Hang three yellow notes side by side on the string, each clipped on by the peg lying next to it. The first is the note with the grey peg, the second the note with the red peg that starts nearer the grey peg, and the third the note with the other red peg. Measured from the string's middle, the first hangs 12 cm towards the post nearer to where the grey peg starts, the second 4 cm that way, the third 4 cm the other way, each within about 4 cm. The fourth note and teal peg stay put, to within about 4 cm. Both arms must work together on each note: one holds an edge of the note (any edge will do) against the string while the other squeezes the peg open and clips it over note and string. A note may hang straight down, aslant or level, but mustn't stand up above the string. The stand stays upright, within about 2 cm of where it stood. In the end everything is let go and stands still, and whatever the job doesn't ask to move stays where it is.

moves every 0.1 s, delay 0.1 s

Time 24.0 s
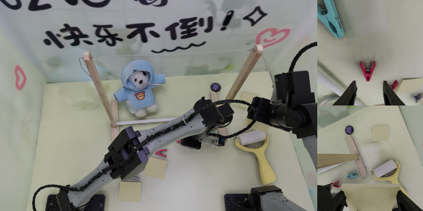C565 R579662320504591541595509470075 L526708311485599502479499402042

hold
hold
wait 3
L501507502
L504513504500501499500
L503518504
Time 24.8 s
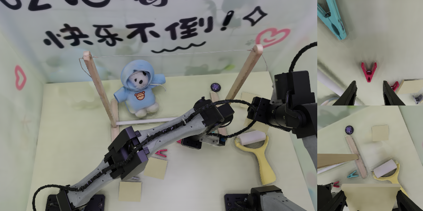C565 R579662320504591541595509470075 L527708311486599503479500402042

L501522502
L500521501
L500517501
L502512502
L502511501
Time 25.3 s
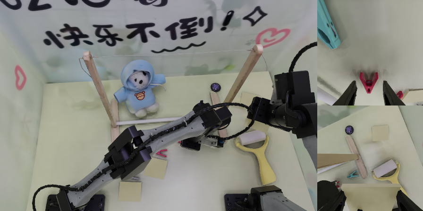C565 R579662320504591541595509470075 L527715311486599502479499402042

L501509501500501500500
L499509500
L499507500
L499506500
L500503501
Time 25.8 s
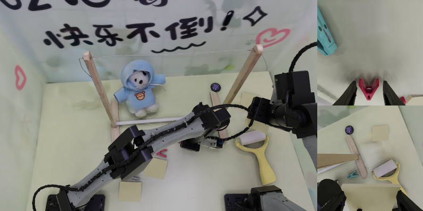C565 R579662320504591541595509470075 L527717311486599502479499402042

L499503501
L499503501
L499503500
L499503500
L499503500
L499503500
L499503499
L499503499
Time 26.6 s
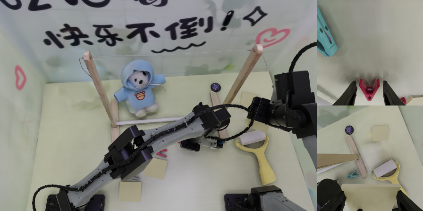C565 R579662320504591541595509470075 L527717311487599503478500402042

L499503500
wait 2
L498502501
L497503501
L497503501
L498501501
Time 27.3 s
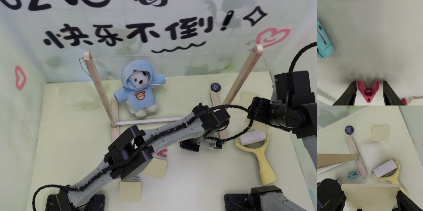C565 R579662320504591541595509470075 L527718311486599502478499402042

L498500502
L499500502
L498500502
L499500502
L499500502
L499500502
L499500502
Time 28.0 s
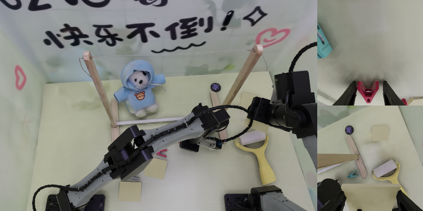C565 R579662320504591541595509470075 L526718311486599502478499403042

L499500502
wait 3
L499500501500499501495
L499500500500499501495
L499500499500500501492
L501500497499500501492
L501500496499500501492
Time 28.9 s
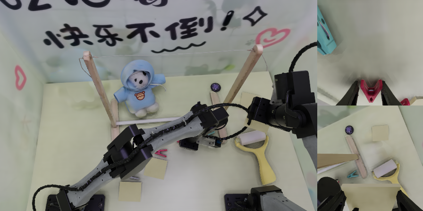C565 R579662320504591541595509470075 L526718312486599503479500402032

L501500497499500501492
L502500497500500500492
L502500498500500500492
L502500499500500500492
L501500500500500500492
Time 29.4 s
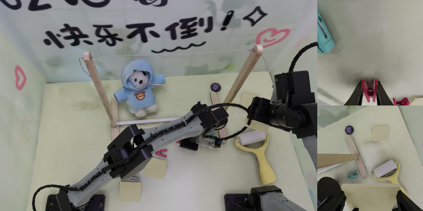C565 R579662320504591541595509470075 L526718312485599502479499402019

L501500500500500500492
L500500500500500500493
L500500500500500500494
L500500500500500500495
L500500500500500500495
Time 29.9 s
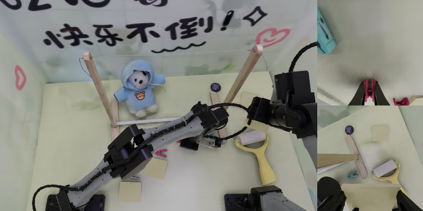C565 R579662320504591541595509470075 L526718312485599502479499402015

L496490497499500502506
L492481495498500504500
L496464495499500500500
L500451495500499497500
L506436492503499489500
L512420488506499482500
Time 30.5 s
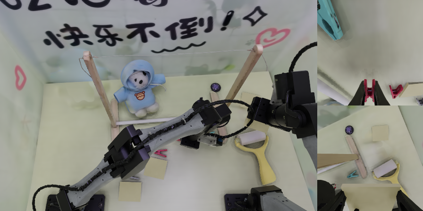C565 R579662320504591541595509470075 L526708312486599502479499402015

L513408481507500475500
L512402477506500471500
L511405475503500468500
L512411478500499466500
L514415480497500464500
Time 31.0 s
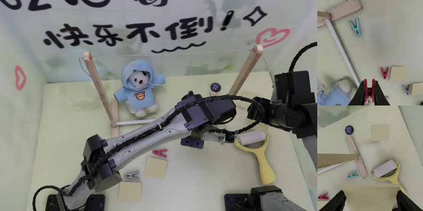C565 R579662320504591541595509470075 L529674305516598511481514403015

L516414483496501461500
R502494500504504495500 L516410486496502458500
R505489499507507489500 L515406490496502457500
R501475499515508484500 L513402495498503456500
R497463498522507481500 L512400496500505455500
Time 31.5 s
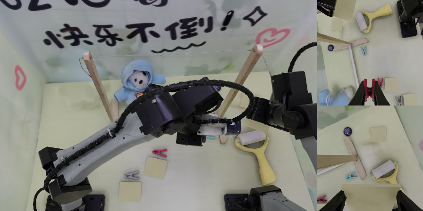C565 R578661320511589544595504469075 L532645300555583508489517402015

R492450500531504480500 L510395499503506454500
R489440502536502481500 L506390501506507453500
R484435506539499482500 L501393506509507455500
R481432509539496484500 L498396509512506457500
R475431512538495484500 L495406513513506462500
